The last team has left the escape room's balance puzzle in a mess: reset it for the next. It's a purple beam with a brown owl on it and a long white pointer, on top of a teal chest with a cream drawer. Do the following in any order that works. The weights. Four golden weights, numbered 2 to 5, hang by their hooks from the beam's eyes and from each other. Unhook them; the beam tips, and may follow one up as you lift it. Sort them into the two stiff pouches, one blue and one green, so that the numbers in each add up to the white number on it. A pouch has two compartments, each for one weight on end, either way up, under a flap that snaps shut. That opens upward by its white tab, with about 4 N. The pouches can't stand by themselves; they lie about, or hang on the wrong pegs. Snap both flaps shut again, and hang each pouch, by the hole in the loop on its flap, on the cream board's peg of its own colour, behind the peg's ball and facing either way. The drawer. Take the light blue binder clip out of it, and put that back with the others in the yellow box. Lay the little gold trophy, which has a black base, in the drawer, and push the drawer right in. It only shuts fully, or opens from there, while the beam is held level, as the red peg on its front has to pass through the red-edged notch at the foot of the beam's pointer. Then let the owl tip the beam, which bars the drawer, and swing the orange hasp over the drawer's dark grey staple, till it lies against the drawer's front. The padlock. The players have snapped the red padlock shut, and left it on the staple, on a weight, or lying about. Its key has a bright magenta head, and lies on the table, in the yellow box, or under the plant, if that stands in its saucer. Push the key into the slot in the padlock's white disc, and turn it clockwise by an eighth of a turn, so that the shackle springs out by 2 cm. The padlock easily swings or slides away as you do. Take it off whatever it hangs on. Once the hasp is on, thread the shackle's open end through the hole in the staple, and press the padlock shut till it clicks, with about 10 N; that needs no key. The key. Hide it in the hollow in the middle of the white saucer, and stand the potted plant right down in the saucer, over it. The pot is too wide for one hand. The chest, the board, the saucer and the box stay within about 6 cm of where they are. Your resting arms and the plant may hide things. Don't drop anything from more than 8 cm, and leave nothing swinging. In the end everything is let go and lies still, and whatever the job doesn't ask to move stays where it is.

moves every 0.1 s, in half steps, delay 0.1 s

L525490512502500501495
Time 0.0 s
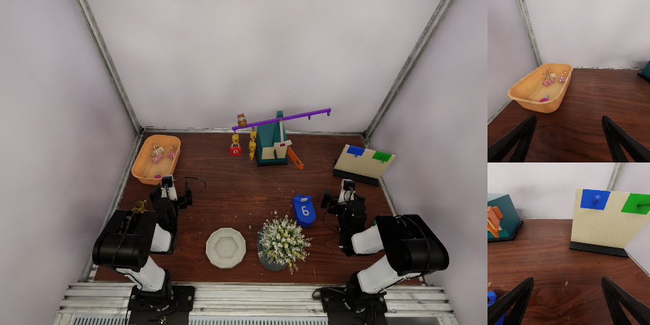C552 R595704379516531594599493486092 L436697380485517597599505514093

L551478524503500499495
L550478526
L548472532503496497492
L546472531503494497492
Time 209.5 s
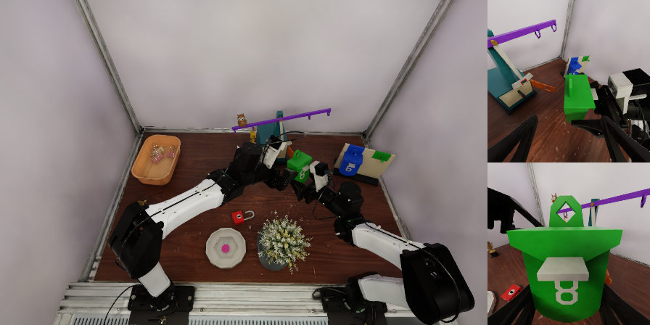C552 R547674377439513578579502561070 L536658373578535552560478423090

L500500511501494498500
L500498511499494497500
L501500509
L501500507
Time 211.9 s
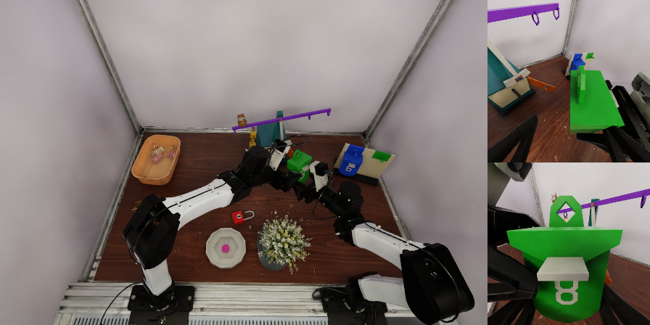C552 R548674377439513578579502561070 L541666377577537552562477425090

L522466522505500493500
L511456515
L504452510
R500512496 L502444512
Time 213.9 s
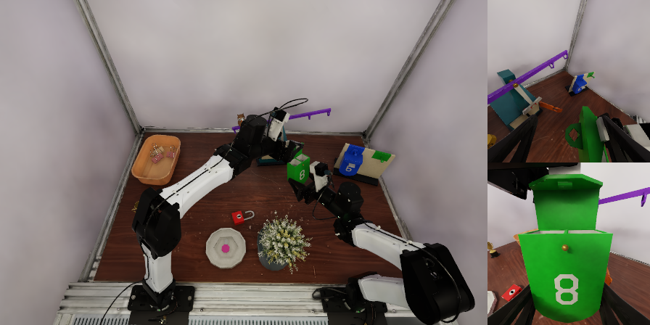C552 R547674377439513578579502561070 L539645392578530555562477425090

R501496503 L474534526493504508500
R502494501 L487530512494504509500
R502494501 L499524497495506507500
R502494501 L497514481496506505500
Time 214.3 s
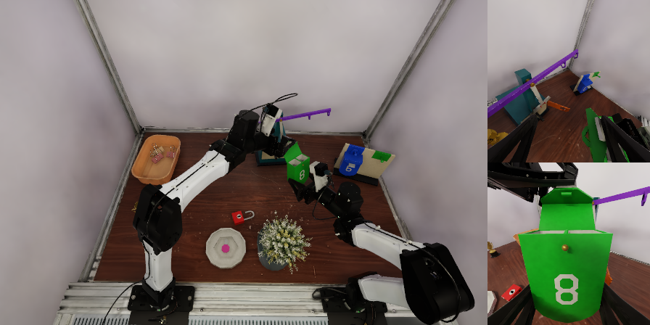C552 R547674377439514578579503561070 L535647397577531556563477426090

R502494501 L491510473496506505500
R502494501 L487508467496504505500
R500496500 L484504464496504505500
R500496500 L485496462497504503500
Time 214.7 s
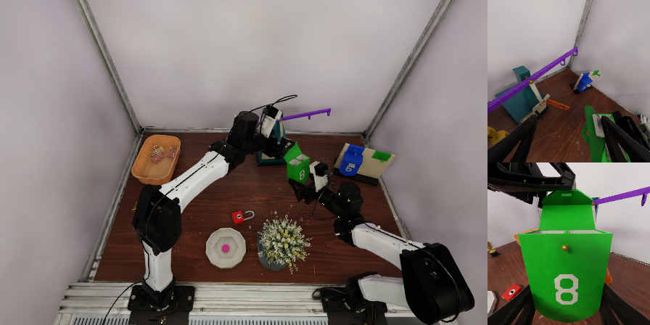C552 R547674377439513578579502561070 L534648396577533555563477426090

R502496501 L484492464
L484496464
L484498465496504505500
L487500467496504505500
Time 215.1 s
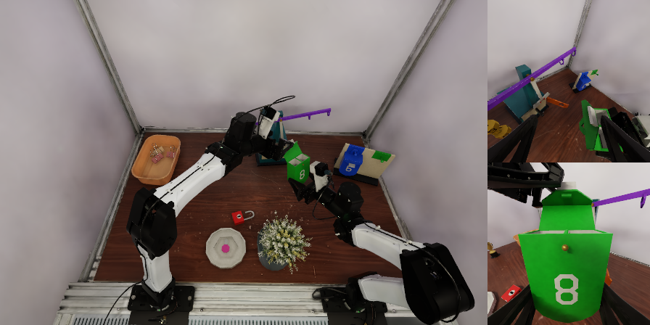C552 R547674377439513578579502561070 L532647393577532555563477426090

L490502472497504503500
L491506475
L491506479
L495504481
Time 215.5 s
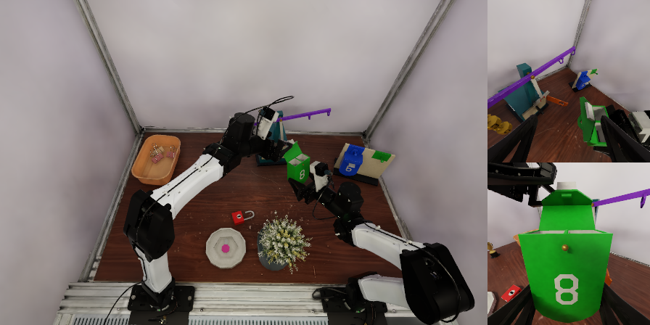C552 R547674377439513578579502561070 L531646392577533555563476426090

L495502481
L495500481
L496500483
L498500488
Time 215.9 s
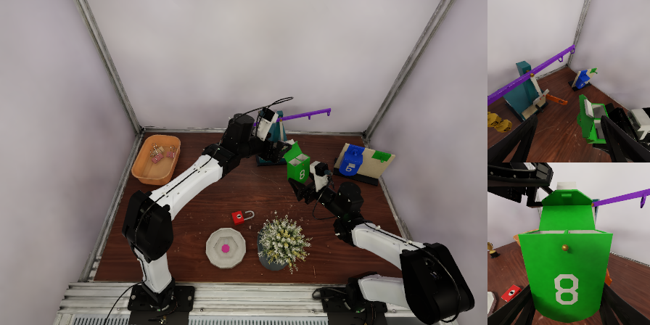C552 R547674377439513578579502561070 L531646391577533554562476426090

L499504493
L499508497
L500508500
hold
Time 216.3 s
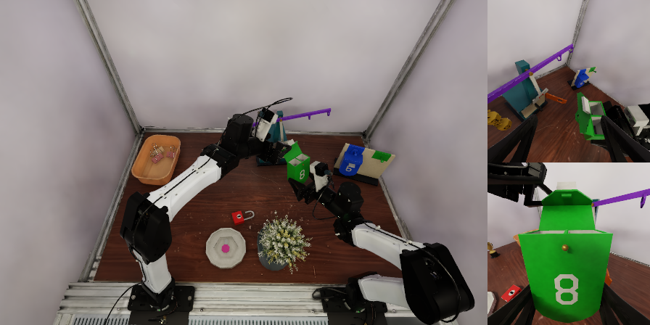C552 R547674377439513578579502561070 L530647390578534553562476425090

hold
hold
L477490489503496497500
L449480476507492494500
L456476476507492492500
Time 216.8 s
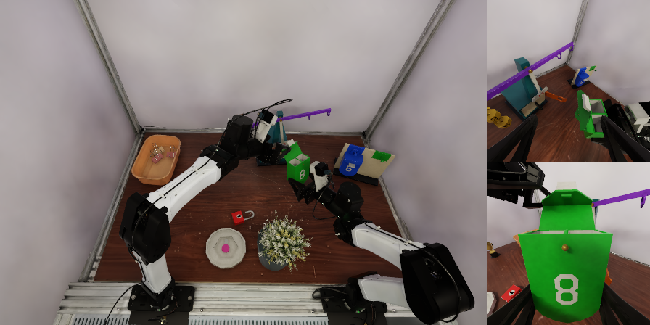C552 R547674377439513578579502561070 L529648388577535553562476425090

L449442503519482484492
L444428534524472477492
L434458558521458485490
L428480573516448491494
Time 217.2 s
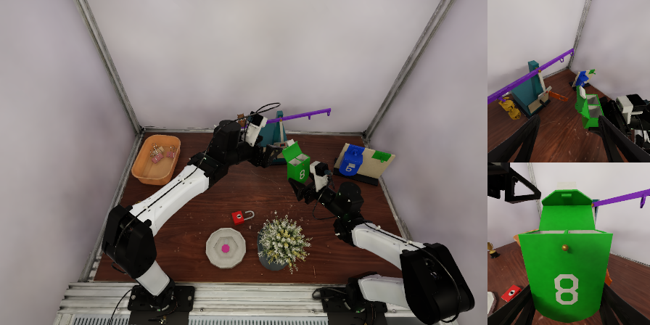C552 R547673377439513578579502561070 L521643385576528559565478427081

L438502574512448498492
L444518570507448503495
L448538570506446507492
L454558572503442510494
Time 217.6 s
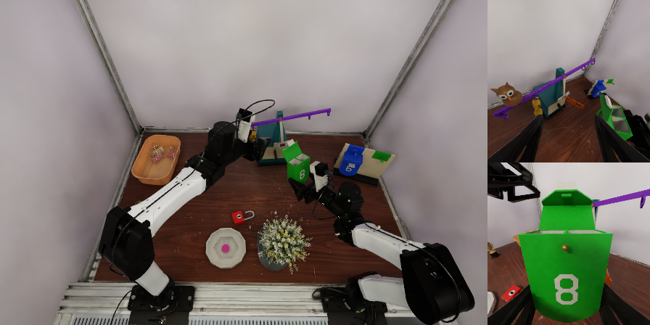C552 R547673377439513578579502561070 L513643393561524576579482442072

L468586569501442513491
L477600562501442513494
L487576544503454510500
L492568536507456505494
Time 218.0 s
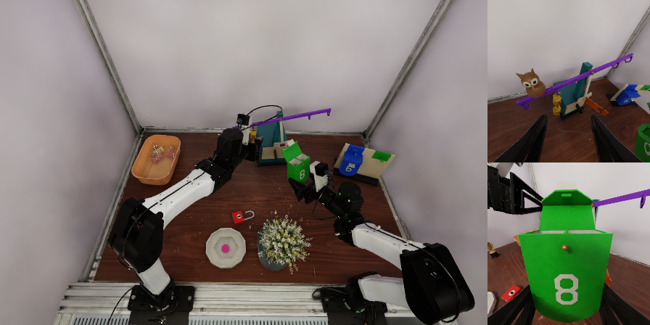C552 R547673377439513578579502561070 L509655402539528588592489463062

L495564535511454504494
L499564530510456502500
L502578529509456506494
L496574526509456504494
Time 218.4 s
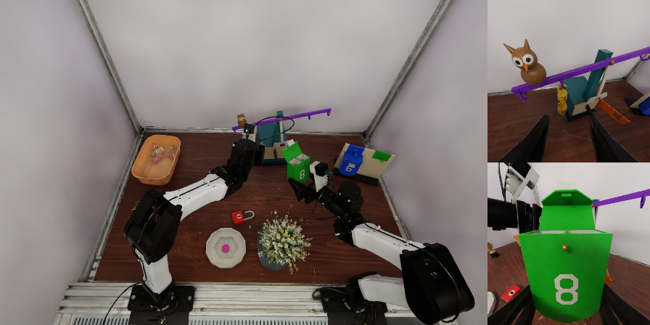C552 R547673377439513578579502561070 L511665405522527594598495479055

L495566524510458502500
L494550519508466501500
L493538517509470499495
L496526516510472497495
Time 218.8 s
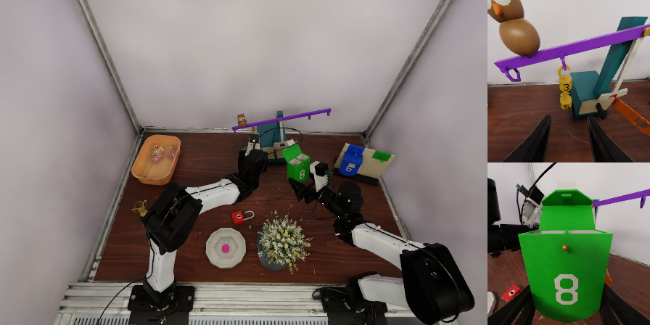C552 R547673377439513578579502561070 L512676407506526596600500494050

L500524515510476497500
L504522512508478497500
L504518512508480497500
L504514512508482497500
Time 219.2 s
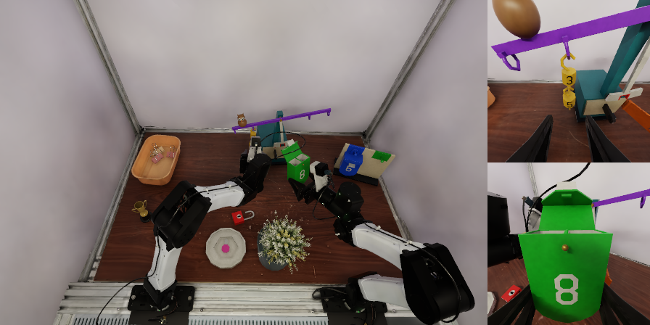C552 R547673377439513578579502561070 L511681408498524597600502502047

L504516512506484496500
L504520510505484498500
L504520510505486498500
L505516509505488498500
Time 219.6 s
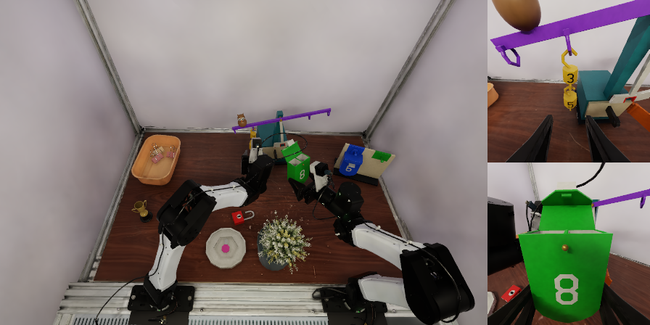C552 R547673377439513578579502561070 L512683409492522597600502508047

L504510506503490497500
L504506506503492497500
L504504506503494497500
L504508506501494496500
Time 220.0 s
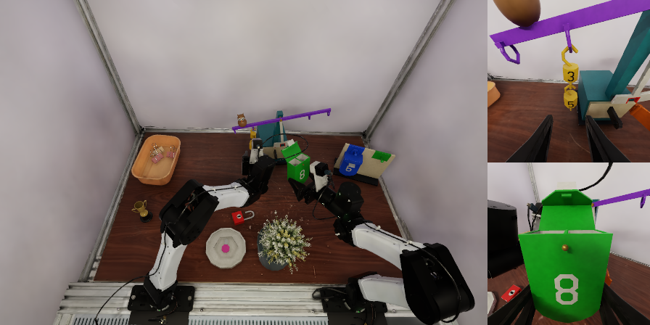C552 R547673377439513578579502561070 L512683410490521597600502509047

L503508503
L501508503
L500504500
hold
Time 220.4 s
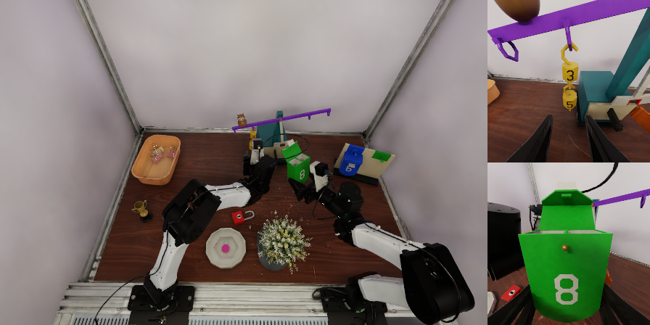C552 R547673377439513578579502561070 L512684410489520597599501511047

hold
hold
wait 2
L500506515
L498508532
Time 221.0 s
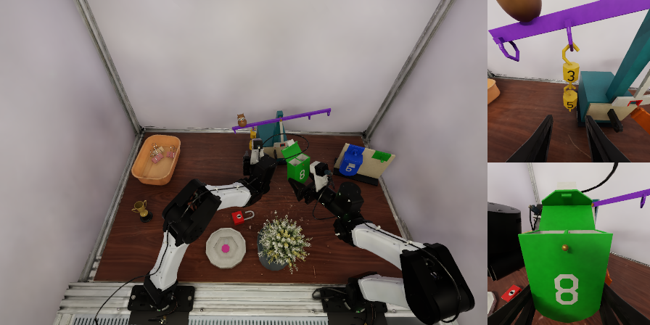C552 R547673377439513578579502561070 L512684410488520597599500512047

L496512543
L493512540
L486512540
L489508528
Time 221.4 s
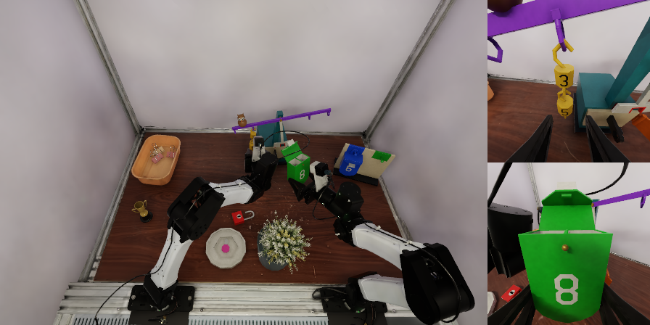C552 R547673377439513578579502561070 L513685415488520597599499512047

L493508523499504504495
L494508519498504506495
L493508523498504506500
L490508526
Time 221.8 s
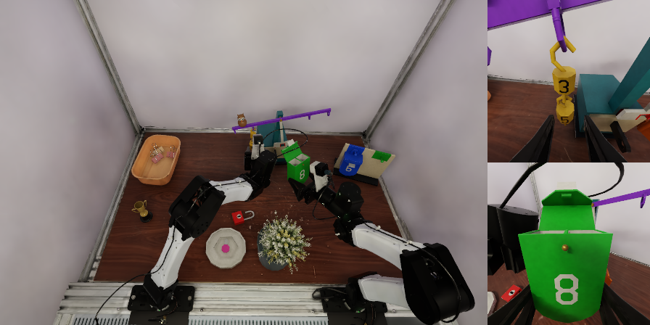C552 R547673377439513578579502561070 L513685418489520597599499512042

L490506526
L491506522
L491506516
L494506510
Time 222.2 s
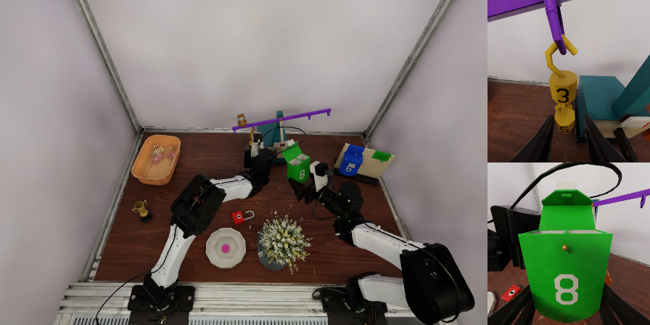C552 R547673377439513578579502561070 L513686421489519597599499512042

L493506508
L493506508
L493506508
L493504508
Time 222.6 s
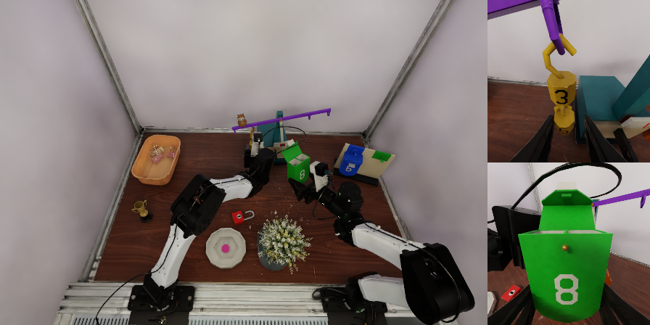C552 R547673377439513578579502561070 L513686421489520597599500511042

L494504504
hold
hold
hold
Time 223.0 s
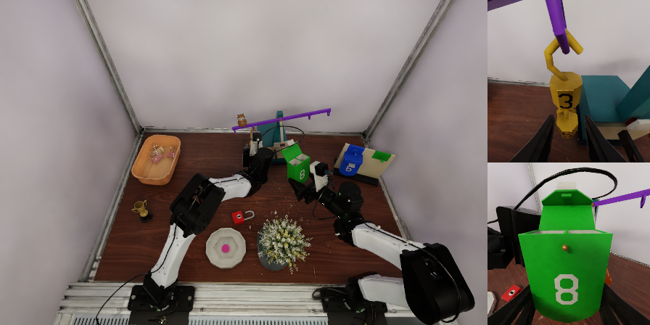C552 R547673377439513578579502561070 L512686422489520597599501511042

L500500500500500500494
L500500500501500498494
L500500500501500498488
L500500500501500498488
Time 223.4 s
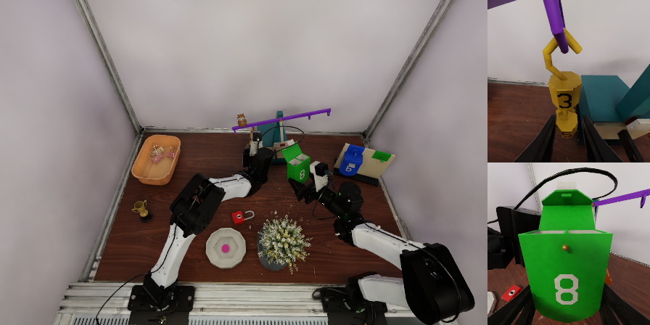C552 R547673377439513578579502561070 L512686422490520597599501510035

L500500500501500498488
L500500500501498498488
L498500499500498500494
L500500500500500500494
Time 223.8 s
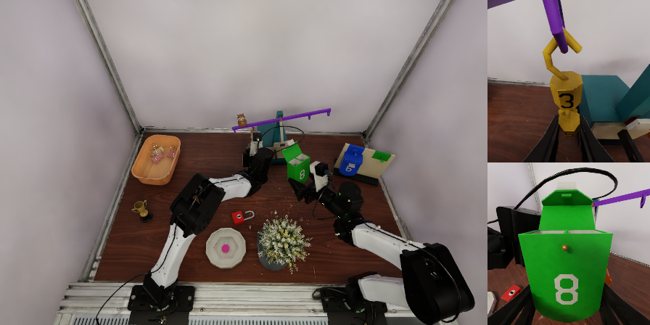C552 R547673377439513578579502561070 L512686422490520597599501510026

L503496499501500486494
L504492500502500473504
L509486499503500460500
L511482500504500452500
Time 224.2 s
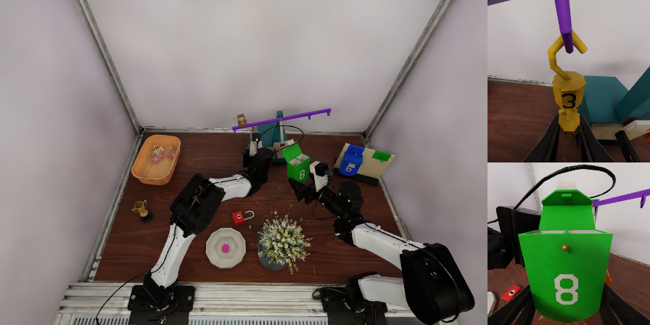C552 R547673377439513578579502561070 L512686422491520597599495511026

L506482500504500463500
L504484500503500475500
L500484500501500486500
L498484499501500492500
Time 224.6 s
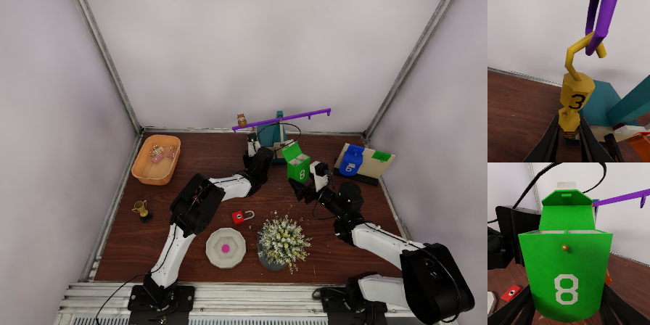C552 R547673377439513578579502561070 L513686422493521598597479511026

L498484499
L498484499
L498484499
L499486497
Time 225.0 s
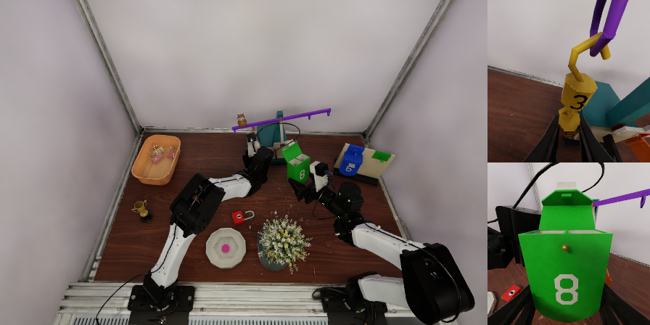C552 R547673377439513578579502561070 L513686422493521598597478512026

L499486497
L499486497
L498486499
L500486500
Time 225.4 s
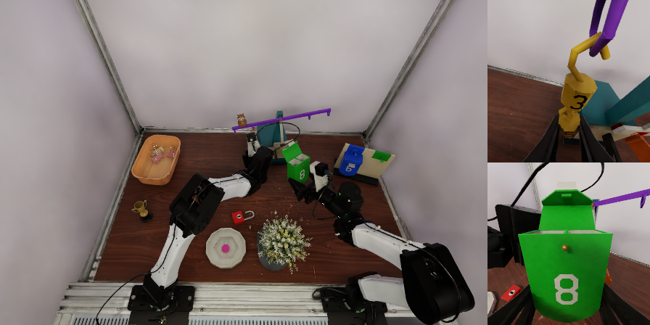C552 R547673377439513578579502561070 L513686422494522597597478511026

L500486500
L500486500
L500486500
L500486500
L500488500
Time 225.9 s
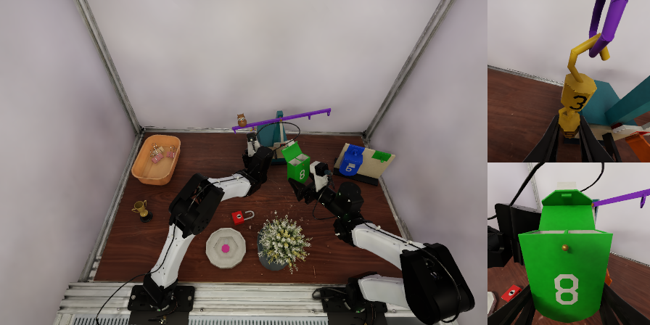C552 R547673377439513578579502561070 L513686422494522597597478511026

L500492500
L499494502
L500496500
hold
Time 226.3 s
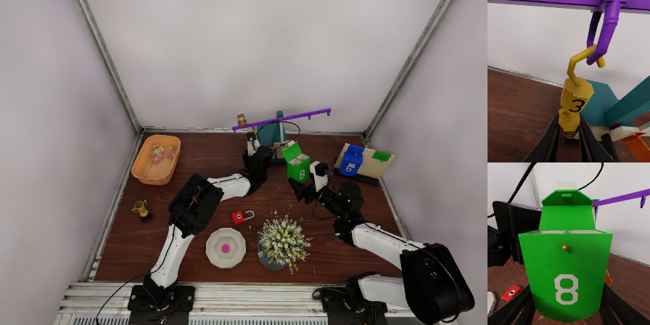C552 R547673377439513578579502561070 L513685422494521598597477511026

hold
hold
hold
hold
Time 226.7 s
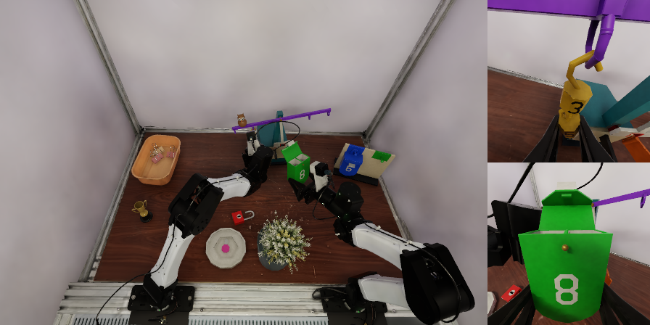C552 R547673377439513578579502561070 L513684422494520598597476511026

hold
L492504499
L484506498
L478506496
L477502499
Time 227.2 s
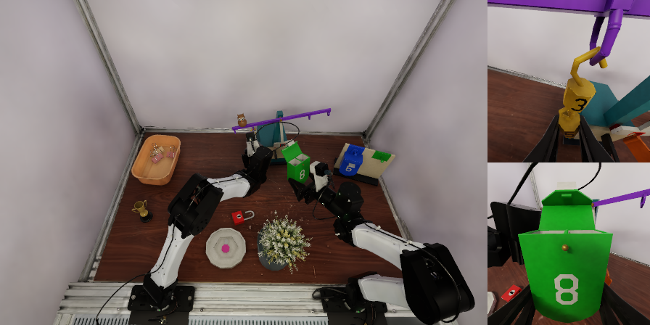C552 R547673377439513578579502561070 L512685421494521598597477511026

L482498502
L487496501
L487500499
L489502500
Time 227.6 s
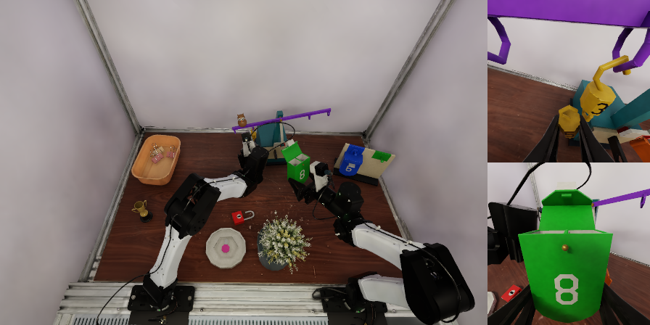C552 R547673377439513578579502561070 L509684421492520598596476513026

L493502501
hold
hold
L504502501
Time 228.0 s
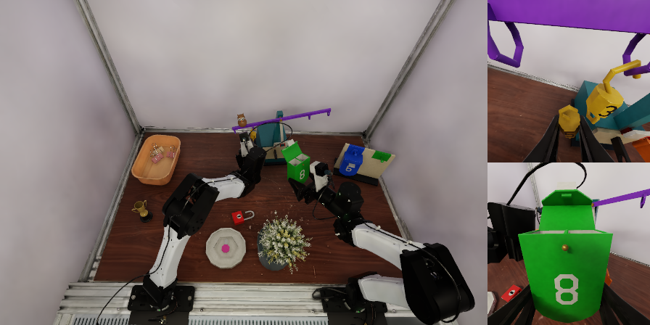C552 R547673377439513578579502561070 L507684421492520598596476513026

L504502501
hold
hold
hold
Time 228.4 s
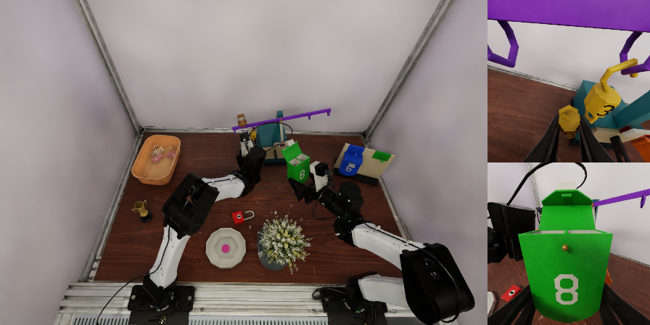C552 R547673377439513578579502561070 L507684421494520598597476511026

hold
L499504470
L498504439
L501502438
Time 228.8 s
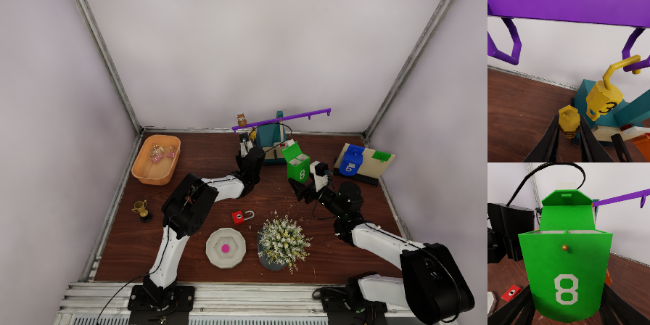C552 R547673377439513578579502561070 L506686419494521597597477511026

L518460434501506498500
L533426427500510496500
L536402420493514497500
L540396417490516498500
